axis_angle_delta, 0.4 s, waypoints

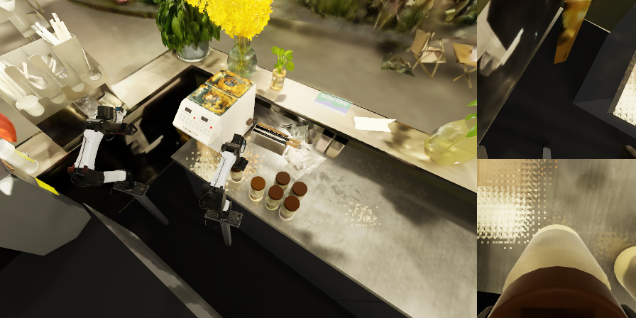R 243 -316 197, 26 -2 -96, -17 -98 -2, 82. L 238 349 282, 59 5 -80, 15 -99 5, 94. Camera -357 -505 1226, 52 16 -84, 29 -96 0

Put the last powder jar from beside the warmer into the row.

right position: 5.5 -11.2 1.1; rotation: 0.02 -0.06 -1.00 32.2; gripper: 6.2
left position: 0.0 0.0 0.0; rotation: -0.21 0.96 -0.20 0.1; gripper: 9.5
